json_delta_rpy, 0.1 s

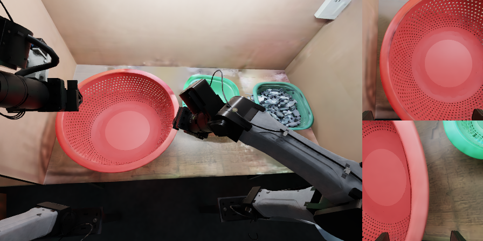R 260 -68 196, 37 30 -88, -21 -90 -39, 59. L 274 253 325, 49 -2 -87, 1 -100 2, 92. Camera 8 13 706, 46 -13 -88, -7 -99 11

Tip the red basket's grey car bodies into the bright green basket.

{"done": true}
